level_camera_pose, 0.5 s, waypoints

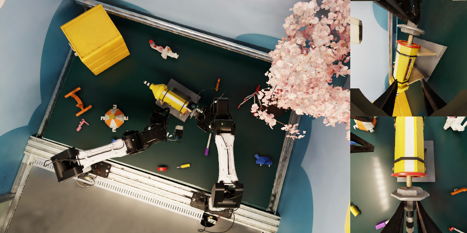R 105 1272 174, -44 85 29, 55 -1 84, 22. L -34 1252 177, 47 55 69, -9 81 -58, 50. Camera 1404, 0 99 13, 100 0 0
R526818293456585529555499584022 L491813294547555569491581442050

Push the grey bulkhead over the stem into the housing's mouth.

R522819296456585528554500584000
